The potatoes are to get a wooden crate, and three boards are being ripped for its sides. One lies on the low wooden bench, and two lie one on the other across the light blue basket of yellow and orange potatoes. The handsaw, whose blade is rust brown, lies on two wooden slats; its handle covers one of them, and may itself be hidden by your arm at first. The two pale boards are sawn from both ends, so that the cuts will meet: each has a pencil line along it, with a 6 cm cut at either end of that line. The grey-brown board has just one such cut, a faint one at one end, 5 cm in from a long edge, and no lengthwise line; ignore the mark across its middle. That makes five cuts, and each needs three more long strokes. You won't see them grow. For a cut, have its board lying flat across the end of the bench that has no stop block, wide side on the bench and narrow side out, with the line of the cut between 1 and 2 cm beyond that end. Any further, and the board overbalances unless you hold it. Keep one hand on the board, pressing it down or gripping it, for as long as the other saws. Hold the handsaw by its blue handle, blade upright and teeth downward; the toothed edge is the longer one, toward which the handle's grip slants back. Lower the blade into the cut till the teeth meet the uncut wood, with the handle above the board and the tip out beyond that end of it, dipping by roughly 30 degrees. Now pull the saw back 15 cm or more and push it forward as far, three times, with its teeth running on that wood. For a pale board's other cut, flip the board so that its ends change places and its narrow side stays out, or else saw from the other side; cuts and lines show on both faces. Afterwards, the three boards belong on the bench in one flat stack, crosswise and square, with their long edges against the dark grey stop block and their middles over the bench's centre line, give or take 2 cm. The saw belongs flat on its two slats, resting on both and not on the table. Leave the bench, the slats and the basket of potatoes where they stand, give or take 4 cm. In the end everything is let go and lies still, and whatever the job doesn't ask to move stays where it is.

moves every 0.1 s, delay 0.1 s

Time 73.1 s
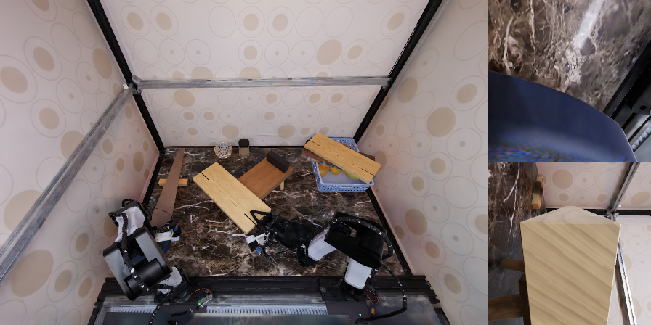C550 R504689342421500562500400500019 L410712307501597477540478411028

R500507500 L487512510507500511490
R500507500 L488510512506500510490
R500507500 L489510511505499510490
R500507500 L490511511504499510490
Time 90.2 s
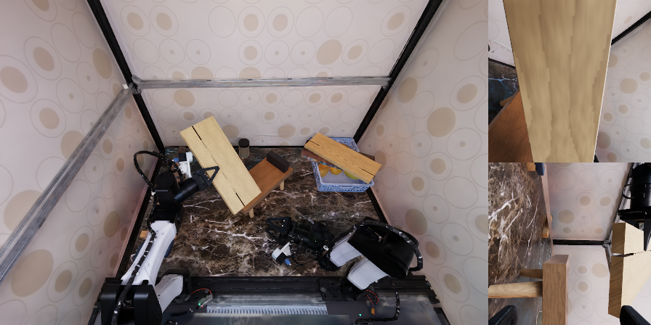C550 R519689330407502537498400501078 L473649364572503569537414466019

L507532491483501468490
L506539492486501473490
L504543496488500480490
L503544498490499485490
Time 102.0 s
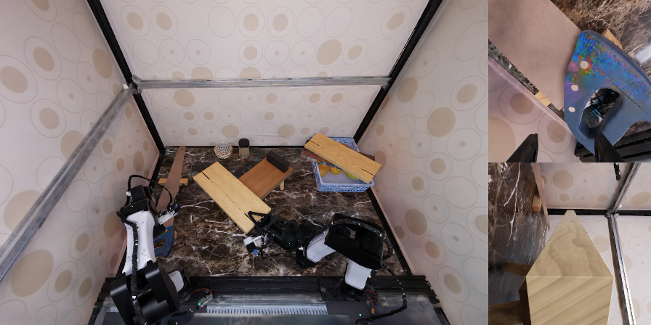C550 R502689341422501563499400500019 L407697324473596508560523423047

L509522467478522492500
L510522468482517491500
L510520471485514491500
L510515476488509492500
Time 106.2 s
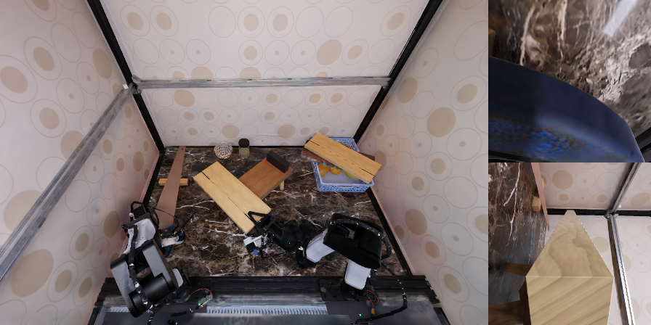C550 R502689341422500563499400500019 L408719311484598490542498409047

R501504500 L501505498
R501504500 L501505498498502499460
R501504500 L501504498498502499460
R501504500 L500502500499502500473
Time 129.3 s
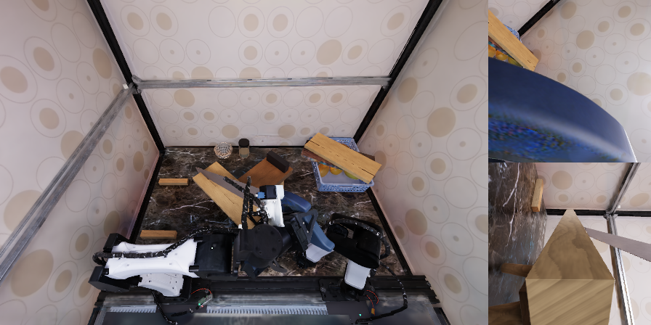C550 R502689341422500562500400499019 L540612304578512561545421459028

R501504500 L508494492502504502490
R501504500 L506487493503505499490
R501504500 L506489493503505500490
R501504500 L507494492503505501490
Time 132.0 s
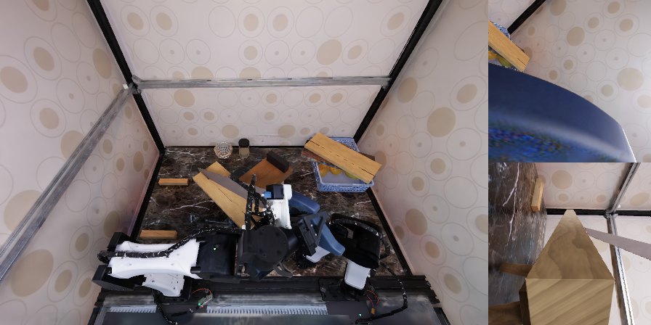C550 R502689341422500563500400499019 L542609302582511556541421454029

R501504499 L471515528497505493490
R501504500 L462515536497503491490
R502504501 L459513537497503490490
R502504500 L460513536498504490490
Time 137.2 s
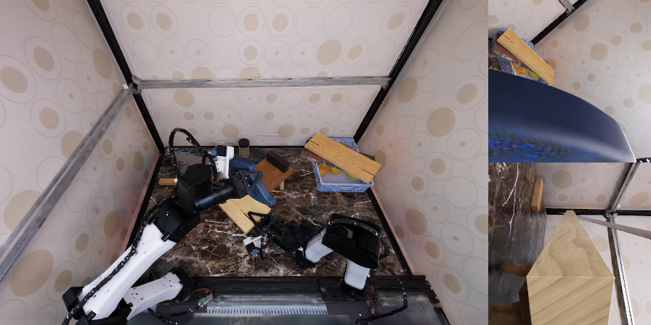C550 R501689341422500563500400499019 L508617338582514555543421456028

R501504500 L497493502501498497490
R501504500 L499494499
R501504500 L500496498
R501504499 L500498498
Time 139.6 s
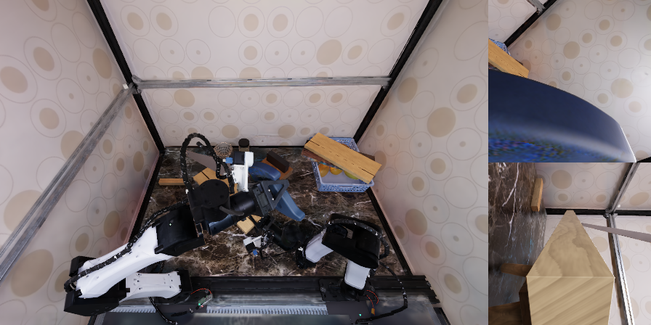C550 R501689341422500563500400499019 L523602317585505552536422449028

R501504499 L509517494498497503490
R501504499 L508517497499497502490
R501504500 L508519498499497502490
R501504500 L507525497498498502490
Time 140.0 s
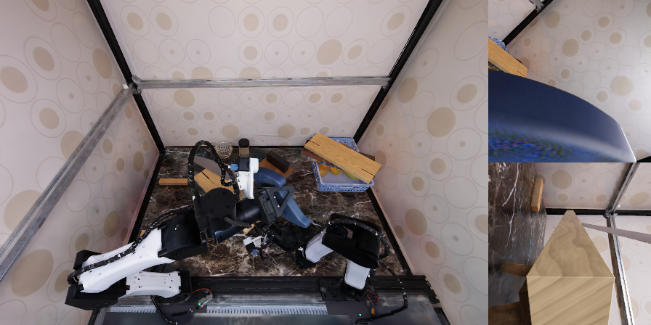C550 R501689341422500563500400499019 L525604315585505552536422449028

R501503500 L506529497499498502490
R501504499 L505535495498499503490
R501504499 L505535494498499503490
R501504499 L504530494498500503490
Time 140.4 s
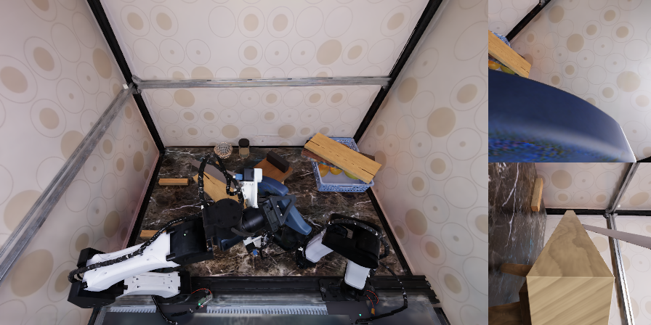C550 R501689341422500563500400499019 L527613313585506552537422449028

R501504500 L503525495498501503490
R501504500 L499518501
R501504500 L496514505
R501504499 L495513507
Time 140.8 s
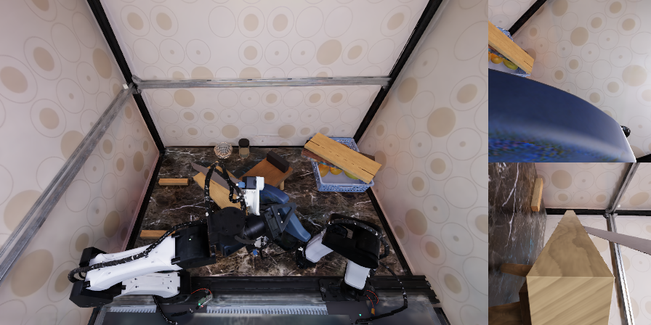C550 R501689341422500563500400499019 L527618313585507552537422449028

R501504499 L494513510499501502490
R501503499 L494515510
R502504500 L495516509499502502490
R502504500 L495515507499502502490
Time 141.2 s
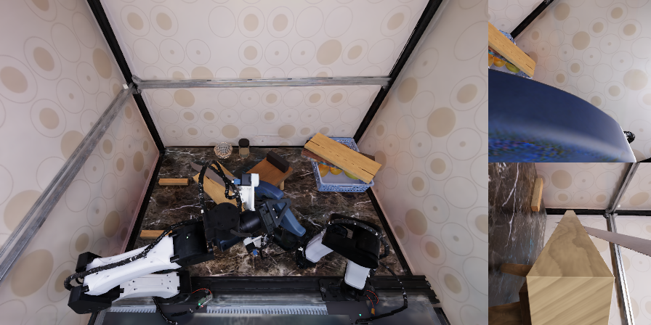C550 R501689341422500563500400499019 L525619317585506553537422450028

R501503500 L496514507499502502490
R501503499 L496512508
R501504499 L495511508
R501504499 L495511508
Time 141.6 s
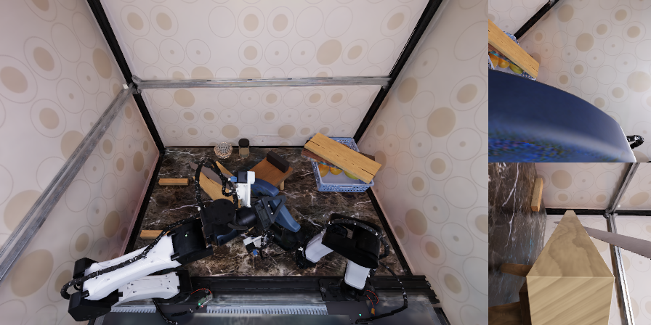C550 R501689341422500563500400499019 L522621321585506553537421450028

R501503499 L495511507499503501490
R501504499 L496511507500503501490
R501504500 L496511506500503501490
R502504500 L497509506500503501490
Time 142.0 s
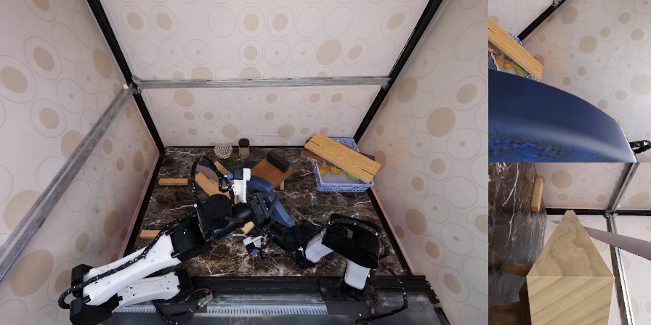C550 R501689341422500563500400499019 L520624325584507553537421451028

R501504500 L496508506500503500490
R501503499 L496506507501503500490
R501504499 L495506507501503499490
R501504499 L497508505501505500490
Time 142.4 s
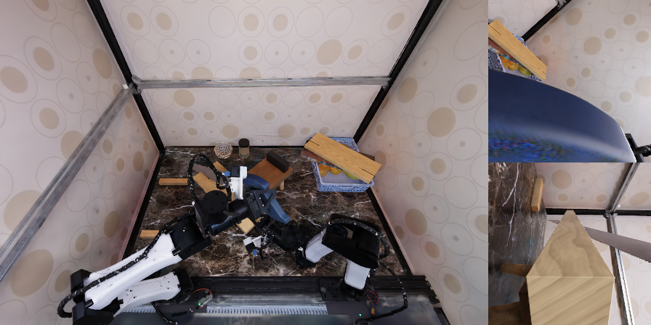C550 R501689341422500563500400499019 L517626329584507554538421452028

R501503499 L498510502500506501490
R501503499 L494503503501506500490
R501504500 L489495505501505499490
R501504500 L486494504502504498490
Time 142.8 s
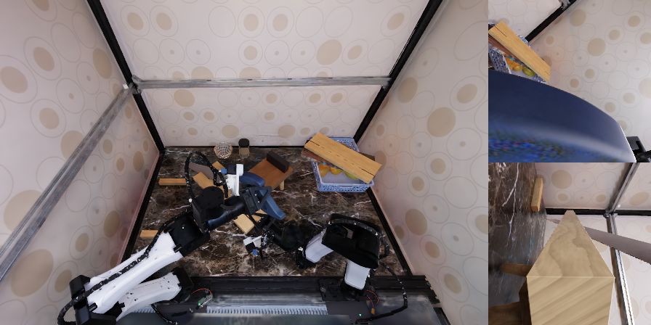C550 R501689341422500563500400499019 L514628333584508554538421452028

R501503499 L485496501503504498490
R501503499 L488500501502503499490
R501504500 L491506503501501500490
R501504500 L496510504
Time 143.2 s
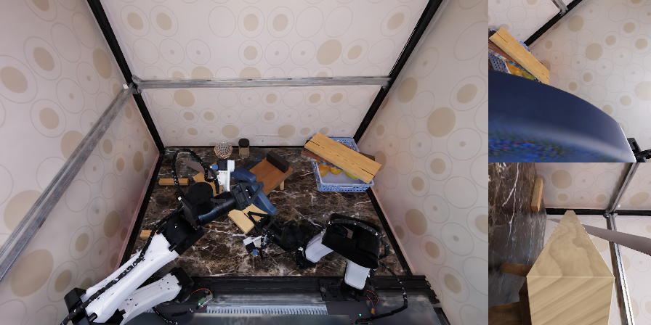C550 R501689341422500563500400499019 L509627335584505553536420451028

R501504499 L499513503500500502490
R501503499 L500509501
R501504499 L499503501
R501504499 L499501500
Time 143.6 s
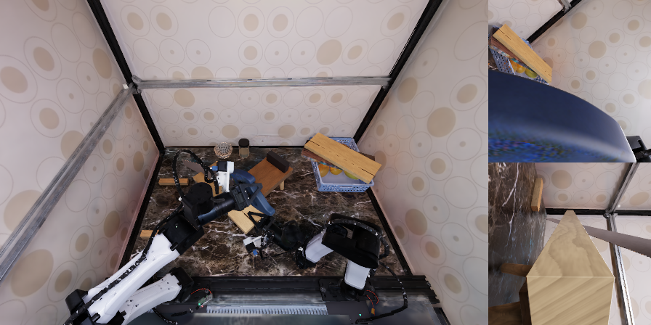C550 R501689341422500563500400499019 L509630335585507552536420452028

R501504499
R501504500
R501504500
R501504500
R501504499
R501503499
R501503499
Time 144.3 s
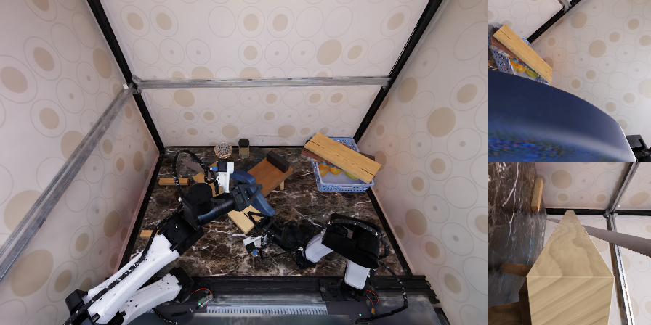C550 R501689341422500563500400499019 L509630335585507552536421451028

R501504499
R501504499
R501503499
R501504500 L502501499500500499490
R501504500 L504503497500500498490
R501503499 L503505499498498498490
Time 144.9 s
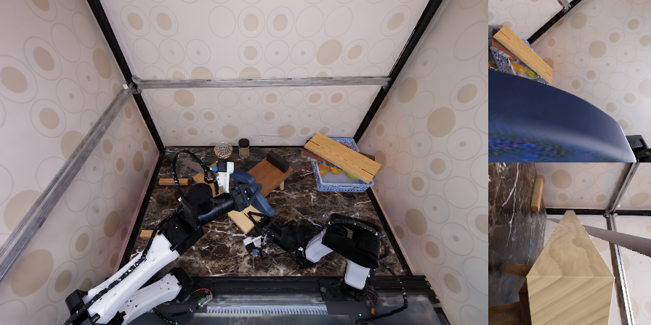C550 R501689341422500563500400499019 L508630335585506553537421451028

R501504499 L500505502496497497490
R501504499 L503501500495494498490
R501503500 L505499498495492499490
R501504499 L515493486494492501490
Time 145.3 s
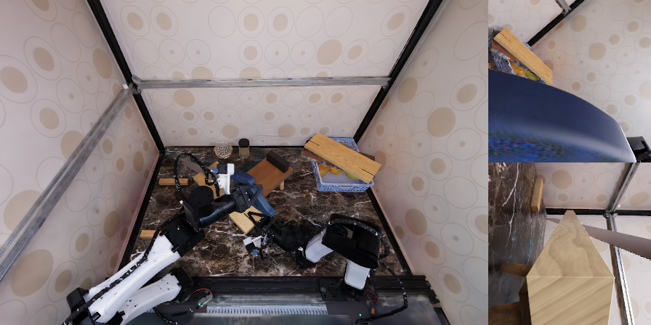C550 R501689341422500563500400499019 L510631334584505554537421450028

R501504499 L522486479494492501490
R501503499 L530480471494493502490
R501503500 L534481469494493503490
R502504500 L536484468494494505490
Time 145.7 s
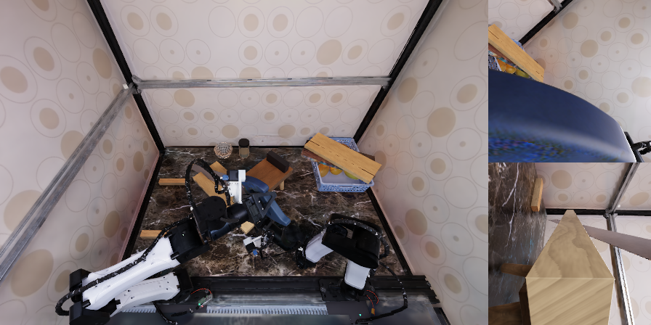C550 R501689341422500563500400499019 L521623322584504555536421450028

R501503500 L536486467495494506490
R501504499 L536486466496496506490
R501504499 L536487464496498506490
R501503499 L531492469496499506490
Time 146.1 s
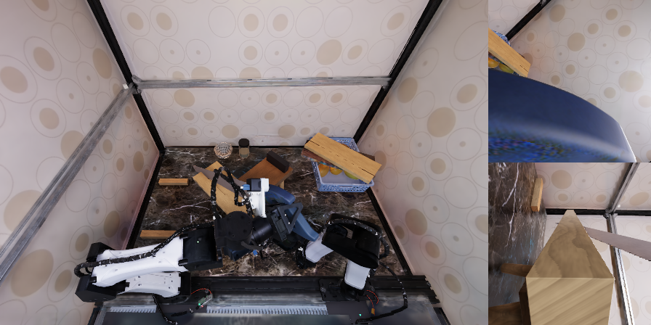C550 R501689341422499563500400499019 L534613309584503555536421450028

R501503499 L526496473497501506490
R501503499 L517504483497501506490
R501503500 L512509488497502506490
R501504500 L504516496497504506490
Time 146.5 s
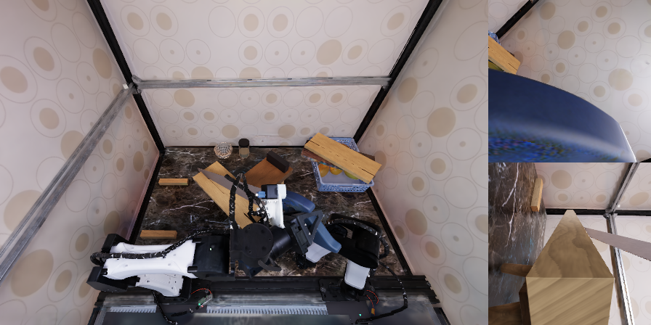C550 R501689341422499563500400499019 L540608303583502555535421450028

R501504499 L499520501497506506490
R501503499 L488527511497508505490
R501503499 L479533519497509504490
R501504500 L472534525497510503490
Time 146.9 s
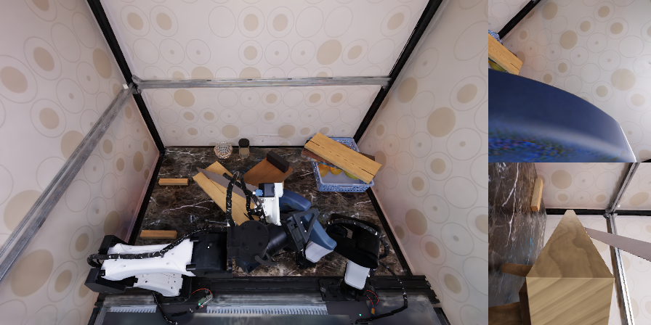C550 R501689341422499563500400499019 L535613308584503555536421450028

R501503499 L471532525497511502490
R501503499 L472532525497511501490
R501504499 L474532524497512501490
R502504500 L474531524498510501490
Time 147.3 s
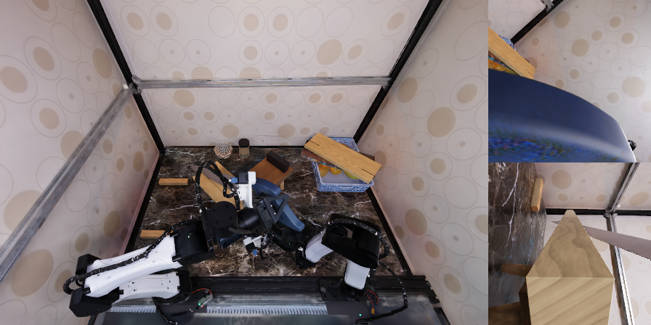C550 R501689341422499563500400499019 L521621322584503555535420450028

R501503500 L474529525498509501490
R501504499 L478525522498506501490
R501504499 L481521520497504501490
R501504499 L490516511496502501490
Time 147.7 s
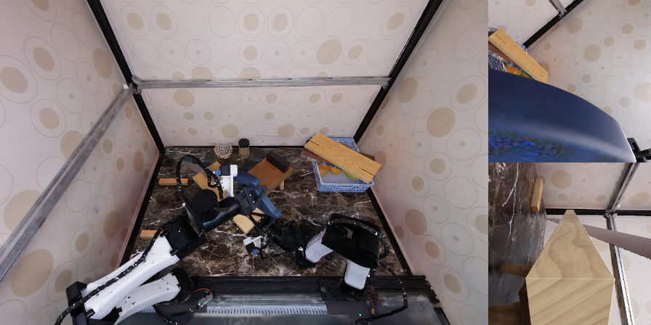C550 R501689341422499563500400499019 L510629334583503555536420451028

R501503499 L495512506496501501490
R501503499 L502506499495498501490
R501503500 L506504496494495502490
R502504500 L517496485495494502490
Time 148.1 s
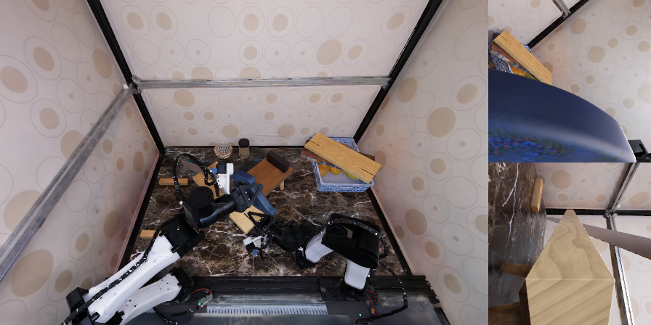C550 R501689341422499563500400499019 L510630335583504556536421451028

R502503500 L525490477494493503490
R501504499 L532483470494494503490
R501504499 L534482468494494504490
R501503499 L536484467494495505490
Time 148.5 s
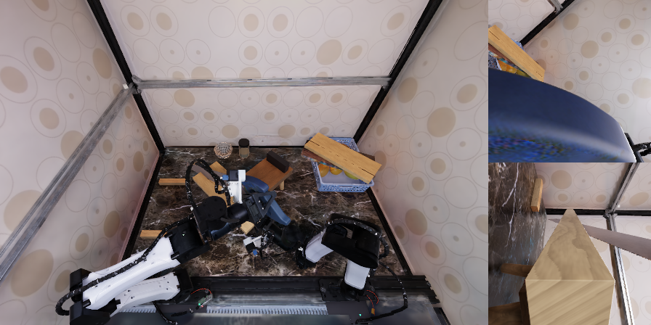C550 R501689341422499563500400499019 L523622321583504555536421450028

R501503500 L536485466495495506490
R501503500 L536486465496496506490
R501503499 L537487464496498506490
R501503499 L531493469497499507490
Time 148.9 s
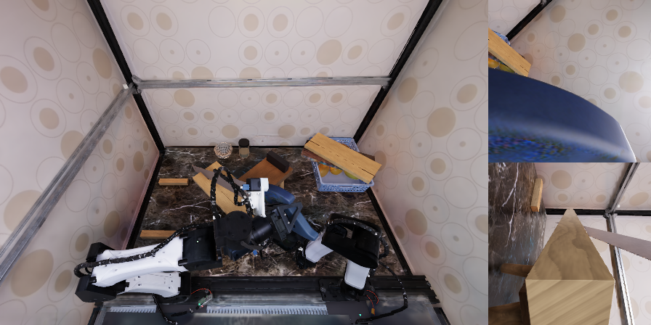C550 R501689341422499563500400499019 L534613309584503555536421450028

R501503499 L527498474498501507490
R501503500 L517504483499501508490
R501503499 L511507489500501508490
R501503499 L506504493500502506490
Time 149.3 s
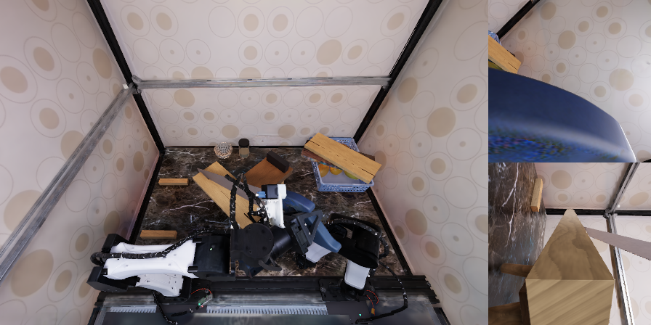C550 R501689341422499563500400499019 L540608303583502555535421450028

R501503499 L504500495500502504490
R501503499 L505503495500502505490
R501503499 L506505495500502505490
R501503499 L506509495500503506490
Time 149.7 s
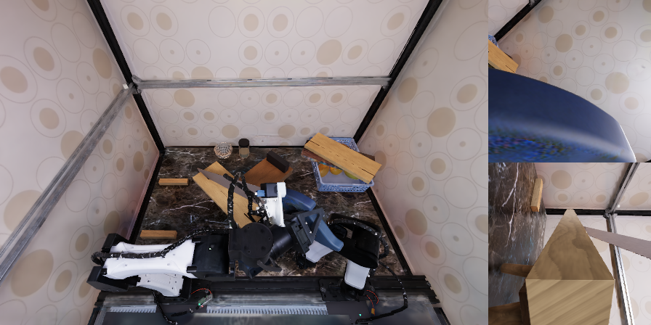C550 R501689341422499563500400499019 L539605303583500556534420450028

R501503500 L507511494500503507490
R501503500 L507511494500503507490
R501503499 L507511494500503507490
R501503499 L507512494500503507490
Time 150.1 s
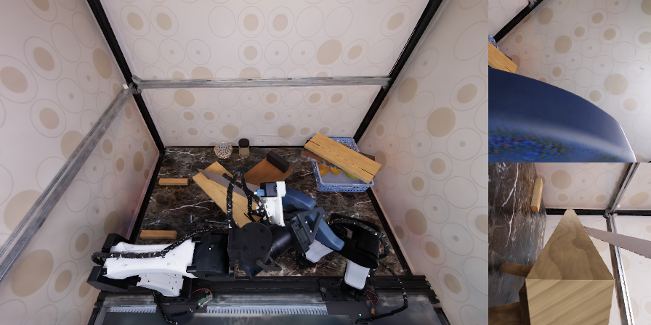C550 R501689341422499563500400499019 L539605303583500556534420450028

R501503499 L506512495500503507490
R501503499 L504511496500502506490
R501503499 L502507498500502504490
R501503499 L500503499
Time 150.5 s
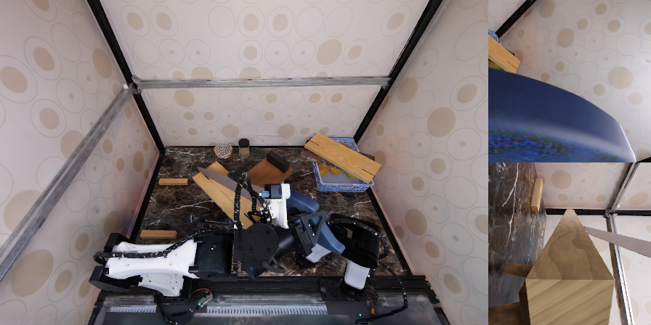C550 R501689341422499563500400499019 L541608302584505554537422449028

R501503499
R501503499
R501503499 L499498501
R501503499 L499497501
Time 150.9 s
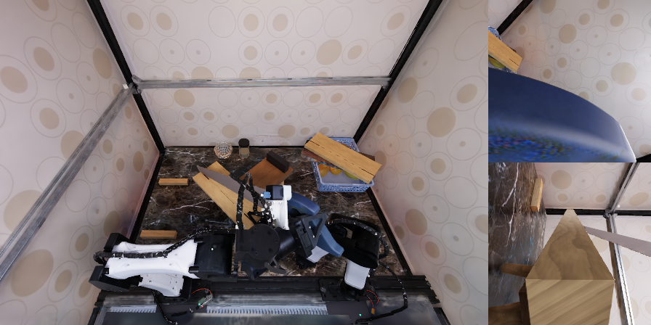C550 R501689341422499563500400499019 L541609301584506553538423449028

R501503499 L499498501
R501503499 L499498501
R501503499 L499498501
R501503500 L499498501
R501503500 L499498501
R501503499 L499498501
R501503499 L500498499498501497490
R501503499 L500498497496502495490
R501503499 L496500501496504494490
R501503499 L492503504496505493490
R501503499 L482511514496507494490
R501503499 L475515521497508494490
R501503499 L469519526498509494490
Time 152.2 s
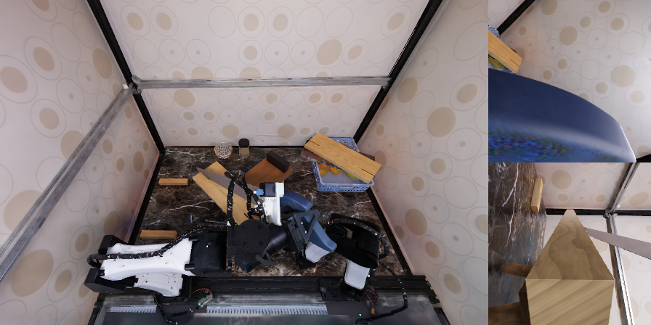C550 R501689341422499563500400499019 L535612307585505553536421450028

R501503499 L468519527499509494490
R501503499 L469519526500510494490
R501503499 L470518526501510494490
R501503499 L470518527501508494490
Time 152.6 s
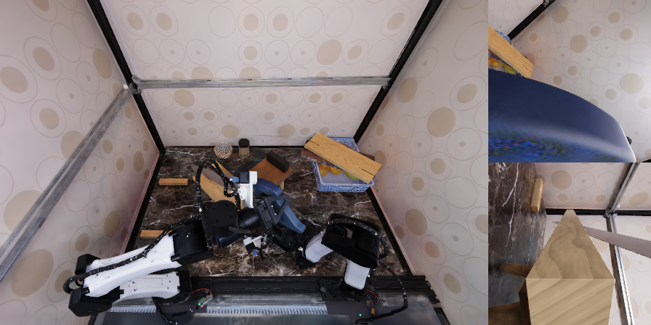C550 R501689341422499563500400499019 L521620321585504552534420450028

R501503499 L470516528502507495490
R501503499 L474513525502504495490
R501503499 L478510522502501495490
R501503500 L487504512501500495490
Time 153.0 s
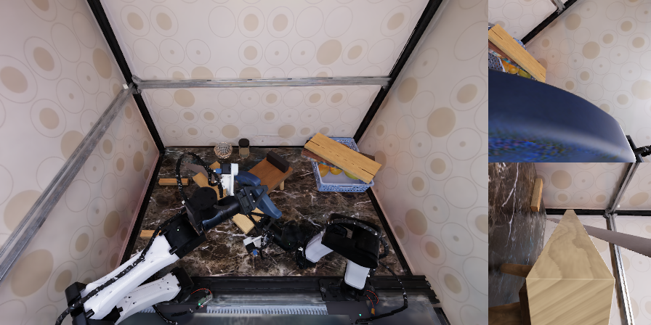C550 R501689341422499563500400499019 L511628333585504553534420451028

R501503500 L491499508501498496490
R501503499 L499494501499496496490
R501503499 L503492498498493496490
R501503499 L513485488497492496490
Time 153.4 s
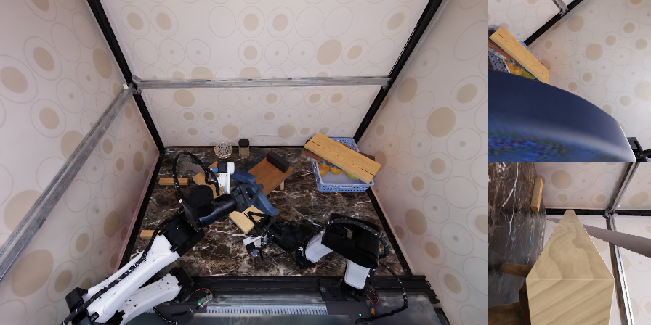C550 R501689341422499563500400499019 L511628333584504554535420451028

R501503499 L521478479496491496490
R501503499 L528473472495492497490
R501503499 L530473471495492497490
R501503499 L531476471495492498490
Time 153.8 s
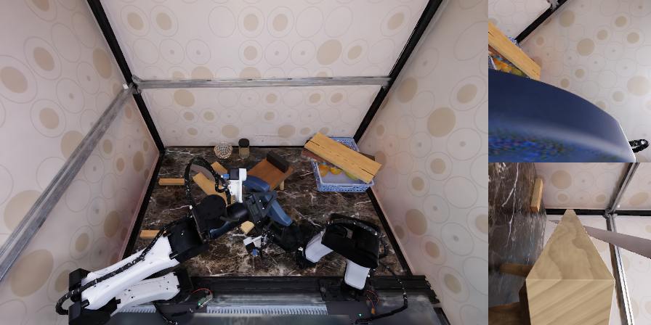C550 R501689341422499563500400499019 L521621321585503553534421450028

R501503499 L533478471495493499490
R501503500 L533478469495494499490
R501503500 L533478468495496499490
R501503499 L528482473496497498490
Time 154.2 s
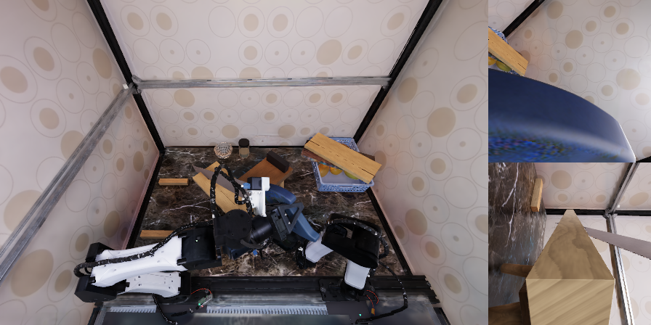C550 R501689341422499563500400499019 L535612308585504552535421450028

R501503499 L523485477496498498490
R501503499 L514492486496499498490
R501503499 L509496491496500498490
R501503499 L500502500496502498490
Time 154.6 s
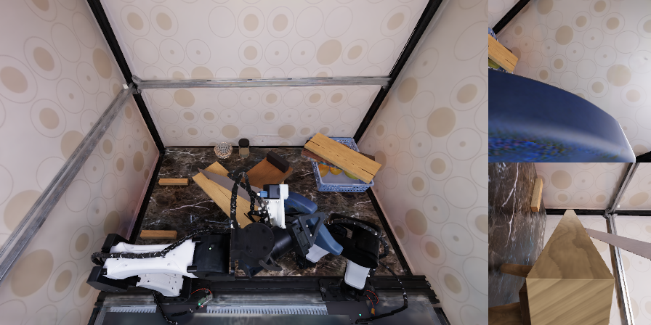C550 R501689341422499563500400499019 L540608301585503552534421449028

R501503499 L494506505497504498490
R501503499 L484514516497505497490
R501503499 L475520523497507497490
R501503500 L468522528498508496490
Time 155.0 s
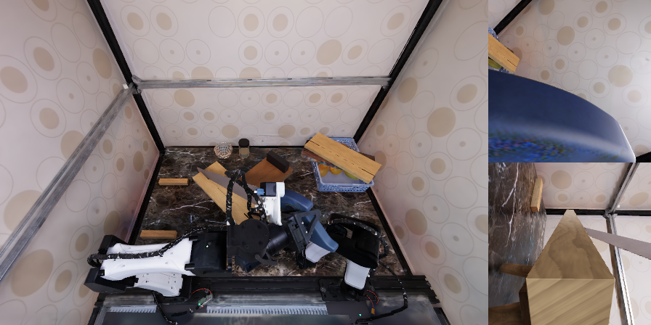C550 R501689341422499563500400499019 L536612307585504552535421449028

R501503500 L467520528498508495490
R501503499 L467520528500508494490
R501503499 L468520527500509494490
R501503499 L469520529501507495490
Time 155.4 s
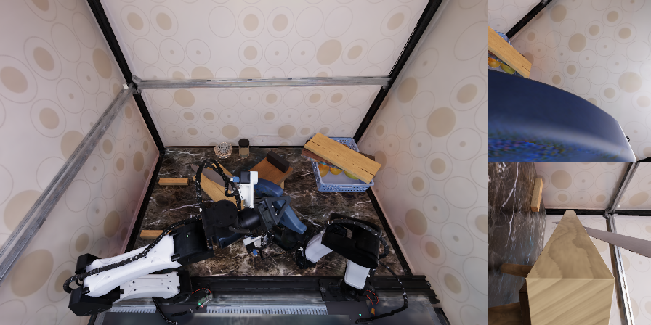C550 R501689341422499563500400499019 L522620321586503552533420450028

R501503499 L469517530502506495490
R501503499 L474514526502503495490
R501503499 L477511523501500496490
R501503499 L487504512502501496490
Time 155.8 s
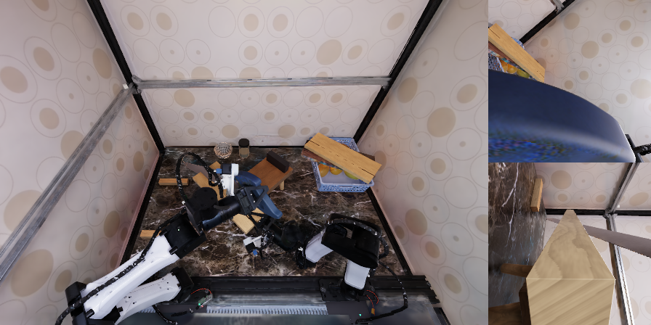C550 R501689341422499563500400499019 L511627333585504552534420451028

R501503499 L493499505502501497490
R501503500 L497499501502501498490
R501503500 L498501500502500499490
R501503499 L497504502501500501490
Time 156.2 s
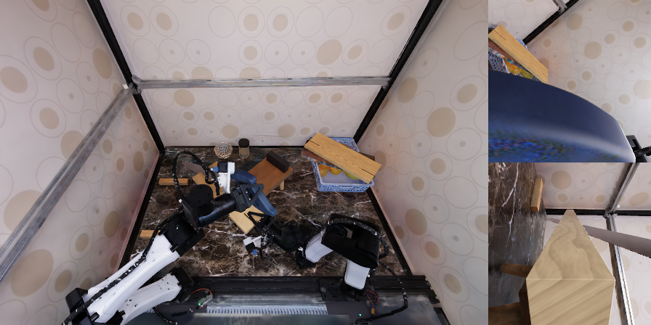C550 R501689341422499563500400499019 L510629334585504552534420451028

R501503499 L496508505499499502490
R501503499 L496507505
R501503500 L497504504
R501503499 L498503503
